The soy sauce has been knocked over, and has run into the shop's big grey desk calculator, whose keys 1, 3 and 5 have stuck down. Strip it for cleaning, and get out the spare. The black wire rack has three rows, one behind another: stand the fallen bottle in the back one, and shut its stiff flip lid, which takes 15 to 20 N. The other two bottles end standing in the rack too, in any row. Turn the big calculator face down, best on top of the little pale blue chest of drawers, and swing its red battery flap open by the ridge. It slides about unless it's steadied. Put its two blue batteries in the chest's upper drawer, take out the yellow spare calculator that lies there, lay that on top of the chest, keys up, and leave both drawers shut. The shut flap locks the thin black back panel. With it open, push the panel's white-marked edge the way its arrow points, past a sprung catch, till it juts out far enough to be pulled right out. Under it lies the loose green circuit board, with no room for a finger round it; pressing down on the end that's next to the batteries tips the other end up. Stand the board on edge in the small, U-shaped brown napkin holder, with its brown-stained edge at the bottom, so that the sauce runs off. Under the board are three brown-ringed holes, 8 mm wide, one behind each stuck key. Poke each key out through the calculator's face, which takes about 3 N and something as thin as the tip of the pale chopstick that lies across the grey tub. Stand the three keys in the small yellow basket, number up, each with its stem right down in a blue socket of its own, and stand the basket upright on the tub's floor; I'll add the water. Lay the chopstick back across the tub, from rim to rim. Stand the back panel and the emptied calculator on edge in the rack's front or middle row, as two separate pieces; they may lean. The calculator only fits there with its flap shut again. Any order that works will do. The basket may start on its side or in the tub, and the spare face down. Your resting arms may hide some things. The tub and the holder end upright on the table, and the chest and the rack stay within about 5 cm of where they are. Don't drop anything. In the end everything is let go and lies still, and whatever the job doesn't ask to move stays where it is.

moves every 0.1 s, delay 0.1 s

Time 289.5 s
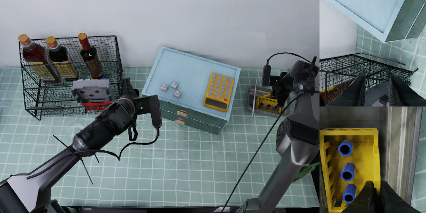C565 R619717365505599513525486596005 L484669337506576565516564425019

L536505511495486476500
L536505511495485476500
L535505510494485476500
L535505510494485476500
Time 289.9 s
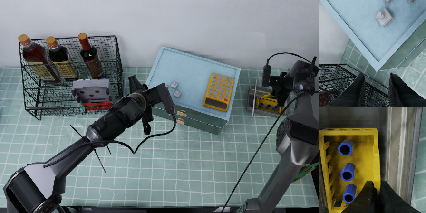C565 R619717365505599513525486596005 L493672342511577563542554427019

L535505510494485476500
L535505509493485476500
L535506509493485476500
L535506509493486477500
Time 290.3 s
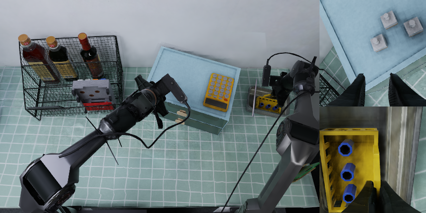C565 R619717365505599513525486596004 L502676346516578560564538433019

L526502505495490483500
L524501504496491484500
L523500504496492484500
L524500505496491484500
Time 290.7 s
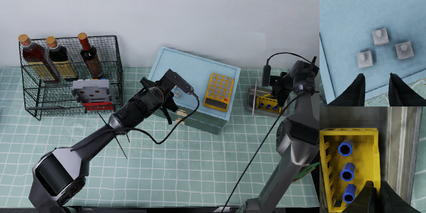C565 R619717365505599513525486596004 L508679349520579558577524441019

L520499502497494487500
L518499501497495489500
L517498501497496489500
L517498502497496489500
